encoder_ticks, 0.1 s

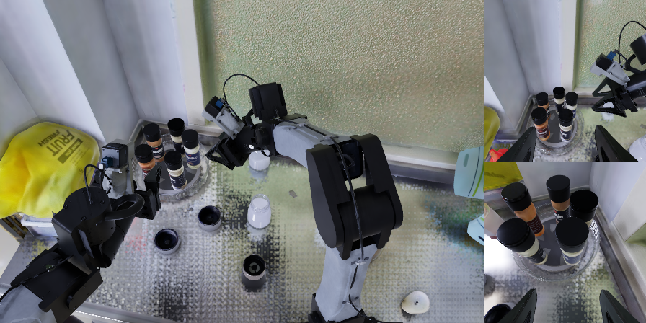R joints 12 103 67 -14 -36 -31, 415 -41 126, 38 68 -62, 85 -53 -6, 63. L joints -36 40 26 5 -20 -3, 275 97 256, 95 -28 -16, -28 -96 -1, 59. Camera -139 -46 805, 60 -6 -80, -10 -100 0
2185,3219,2807,1885,1635,1694,63,1634,2508,2345,2100,1823,2013,59

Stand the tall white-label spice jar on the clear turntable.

2114,3116,2823,1755,1577,1610,63,1634,2508,2345,2100,1823,2013,59
